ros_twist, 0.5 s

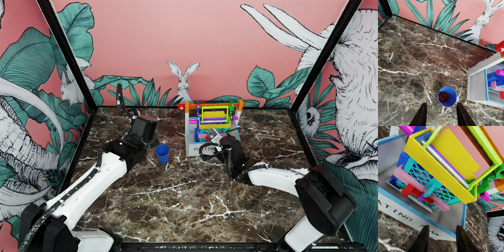R 402 -114 150, 90 4 -44, 33 -72 61, 33. L 358 201 245, 78 8 -62, 26 -94 21, 35. Camera -136 48 887, 64 -1 -76, 0 -100 1

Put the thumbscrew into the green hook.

right_twist: {linear: {x: -0.059, y: -0.032, z: -0.094}, angular: {x: 0.36, y: -0.01, z: -0.40}}
right_gripper: {position: 0.033}
left_twist: {linear: {x: 0.000, y: 0.000, z: 0.000}, angular: {x: 0.00, y: 0.00, z: 0.00}}
left_gripper: {position: 0.036}
